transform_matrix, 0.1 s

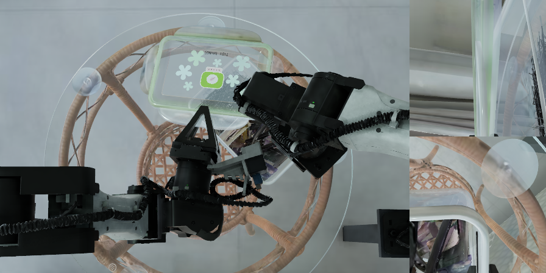R 127 -156 68, -4 -8 -100, -71 -70 9, 9. L 186 4 77, 99 -15 -6, -9 -17 -98, 10. Camera -8 -6 854, 20 1 -98, 2 -100 -1
right matrix: 0.706 -0.707 -0.042 0.127 -0.708 -0.702 -0.078 -0.156 0.026 0.085 -0.996 0.068; gripper: 0.009
left matrix: -0.141 -0.086 0.986 0.186 -0.974 -0.166 -0.154 0.004 0.177 -0.982 -0.061 0.077; gripper: 0.010

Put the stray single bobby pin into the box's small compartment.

right matrix: 0.706 -0.707 -0.043 0.121 -0.708 -0.706 -0.027 -0.147 -0.011 0.050 -0.999 0.089; gripper: 0.008
left matrix: -0.159 -0.104 0.982 0.185 -0.983 -0.078 -0.168 0.010 0.094 -0.991 -0.090 0.048; gripper: 0.000
